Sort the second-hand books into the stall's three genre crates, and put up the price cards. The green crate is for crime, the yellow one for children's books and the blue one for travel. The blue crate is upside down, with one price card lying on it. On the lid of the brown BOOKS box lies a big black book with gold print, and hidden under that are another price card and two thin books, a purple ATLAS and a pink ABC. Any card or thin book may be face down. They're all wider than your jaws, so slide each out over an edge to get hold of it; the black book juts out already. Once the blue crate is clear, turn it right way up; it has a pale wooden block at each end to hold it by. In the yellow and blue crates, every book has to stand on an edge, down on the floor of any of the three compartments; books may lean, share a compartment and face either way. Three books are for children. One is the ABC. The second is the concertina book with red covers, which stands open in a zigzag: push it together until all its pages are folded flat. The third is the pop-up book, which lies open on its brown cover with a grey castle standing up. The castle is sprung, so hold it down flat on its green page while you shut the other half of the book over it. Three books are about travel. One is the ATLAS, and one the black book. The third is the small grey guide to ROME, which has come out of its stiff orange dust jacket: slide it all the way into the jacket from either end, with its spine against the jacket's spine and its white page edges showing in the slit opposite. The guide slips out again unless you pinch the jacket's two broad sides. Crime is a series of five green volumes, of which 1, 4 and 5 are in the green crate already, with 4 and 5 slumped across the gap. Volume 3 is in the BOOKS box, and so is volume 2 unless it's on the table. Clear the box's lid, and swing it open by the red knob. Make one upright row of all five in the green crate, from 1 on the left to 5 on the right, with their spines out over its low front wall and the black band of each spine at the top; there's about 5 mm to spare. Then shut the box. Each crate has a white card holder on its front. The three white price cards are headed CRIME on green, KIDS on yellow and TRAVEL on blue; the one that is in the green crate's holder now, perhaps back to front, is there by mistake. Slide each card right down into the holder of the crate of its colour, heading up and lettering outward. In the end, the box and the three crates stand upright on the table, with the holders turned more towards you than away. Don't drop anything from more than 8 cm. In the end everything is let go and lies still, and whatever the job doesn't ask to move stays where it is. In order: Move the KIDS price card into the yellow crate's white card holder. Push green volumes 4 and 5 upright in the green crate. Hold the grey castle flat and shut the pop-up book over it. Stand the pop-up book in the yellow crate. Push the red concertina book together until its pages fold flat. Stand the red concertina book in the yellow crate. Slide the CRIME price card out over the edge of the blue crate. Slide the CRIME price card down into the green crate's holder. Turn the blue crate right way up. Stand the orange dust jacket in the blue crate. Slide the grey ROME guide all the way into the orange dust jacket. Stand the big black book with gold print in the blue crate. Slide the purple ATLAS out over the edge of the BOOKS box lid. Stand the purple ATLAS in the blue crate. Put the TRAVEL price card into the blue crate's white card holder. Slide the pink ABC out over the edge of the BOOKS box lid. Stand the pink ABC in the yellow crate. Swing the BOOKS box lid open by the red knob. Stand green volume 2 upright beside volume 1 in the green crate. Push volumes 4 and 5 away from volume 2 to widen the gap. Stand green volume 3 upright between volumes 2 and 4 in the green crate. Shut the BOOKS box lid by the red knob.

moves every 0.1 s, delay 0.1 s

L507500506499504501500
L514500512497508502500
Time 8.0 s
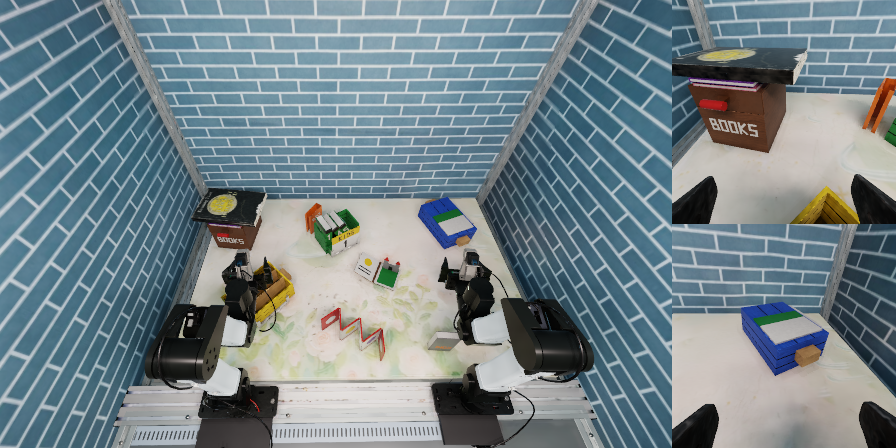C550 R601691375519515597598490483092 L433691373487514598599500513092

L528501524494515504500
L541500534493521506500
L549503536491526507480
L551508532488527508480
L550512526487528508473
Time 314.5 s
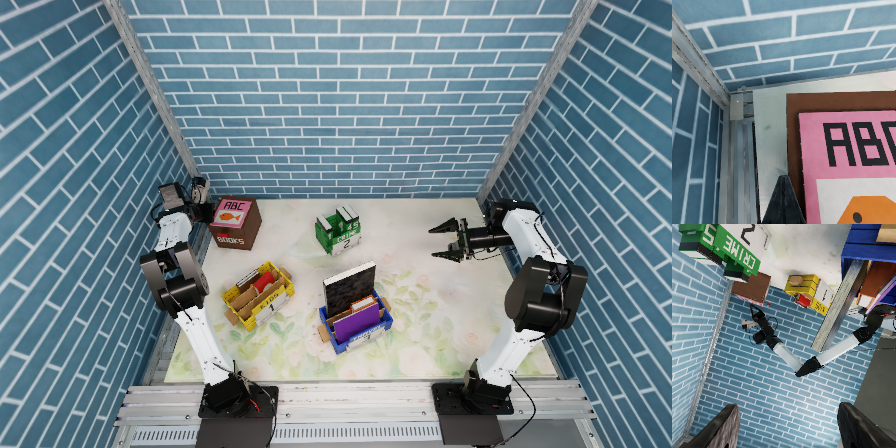C550 R567661368407535511502533406064 L391687424509562578599501488000

L500506498
L499502499
hold
hold
hold
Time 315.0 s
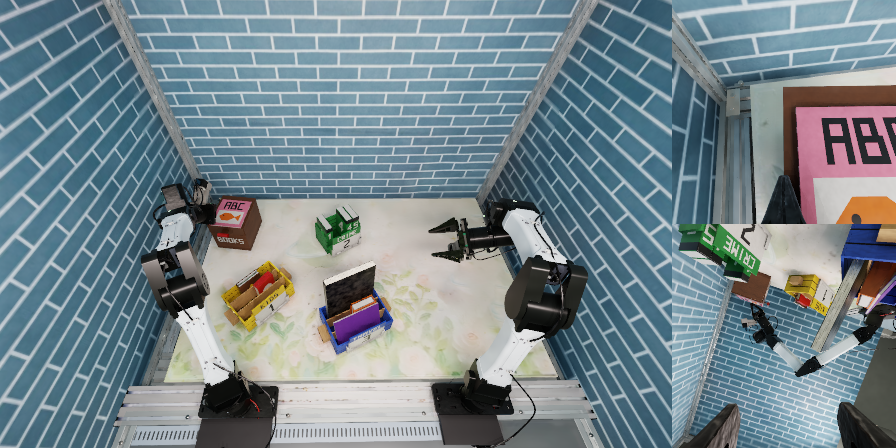C550 R567661368407535511502533406064 L391688424509563577599500489000

L500500499500500500540
L500500499500500500540
L500500499500500500540
L501500499499500500540
L501500499499500500534
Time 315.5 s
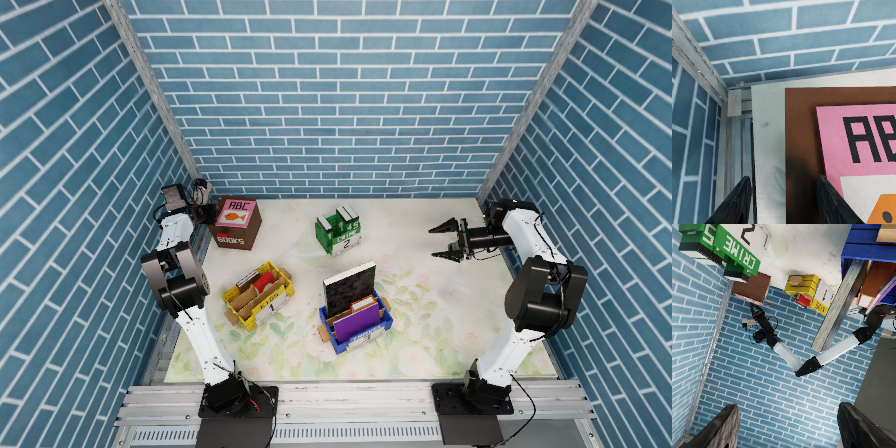C550 R567661368407535511502533406064 L391688424508563578599500489055

L501500498499500500515
hold
hold
hold
L501500499499500500481
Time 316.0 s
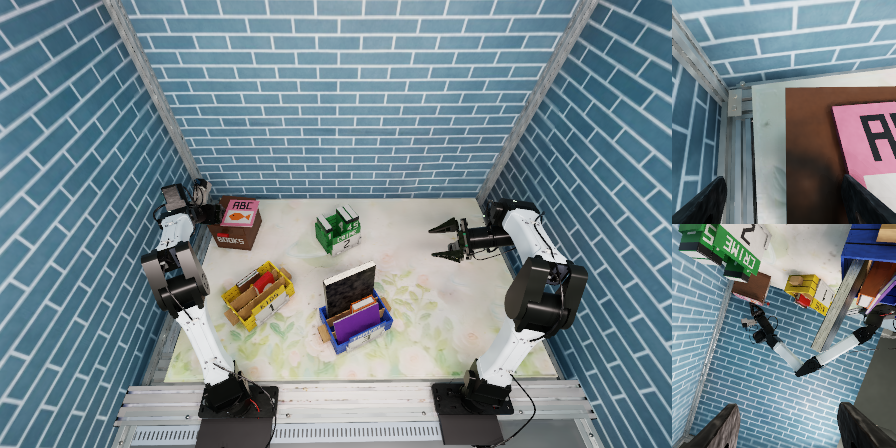C550 R567661368407535511502533406064 L391688424508563577599500489079

L501500499499500500481
L500500499500500500489
L497500498
L497500498
L498500499
L499493499
L499486499
L499481499
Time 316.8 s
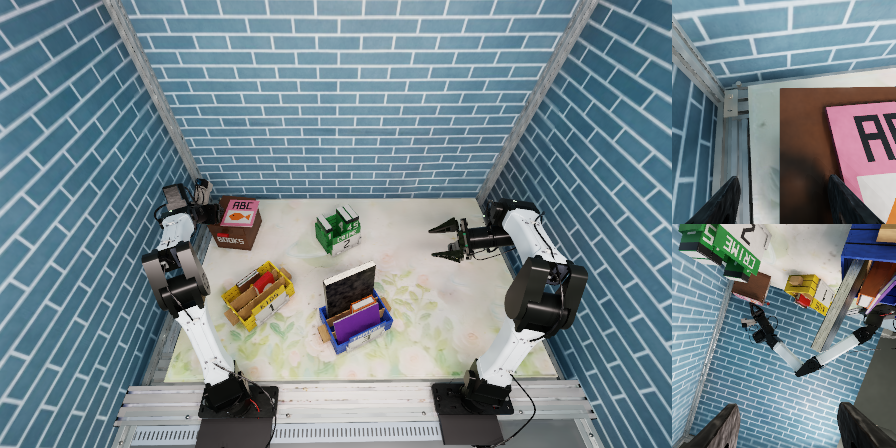C550 R567661368407535511502533406064 L392689424509563577599499488061

L500475499
L500475501
L499475504504501501500
L499475505505501502500
L498475507506501502500
